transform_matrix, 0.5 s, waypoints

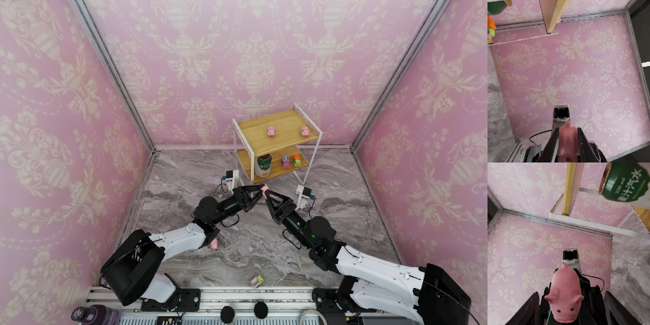R 256 -35 291, 75 65 12, 22 -8 -97, 66. L 280 -13 300, 40 -88 25, -25 15 96, 19. Camera -101 42 906, 63 1 -77, 0 -100 -1
right matrix: 0.622 0.224 0.750 0.256 -0.756 -0.076 0.650 -0.035 0.203 -0.972 0.122 0.291; gripper: 0.066
left matrix: 0.882 -0.252 0.399 0.280 0.443 0.155 -0.883 -0.013 0.160 0.955 0.248 0.300; gripper: 0.019

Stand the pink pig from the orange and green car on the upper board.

right matrix: 0.624 0.239 0.744 0.257 -0.754 -0.063 0.653 -0.035 0.203 -0.969 0.141 0.297; gripper: 0.025
left matrix: 0.882 -0.251 0.399 0.281 0.443 0.152 -0.883 -0.012 0.161 0.956 0.246 0.300; gripper: 0.000
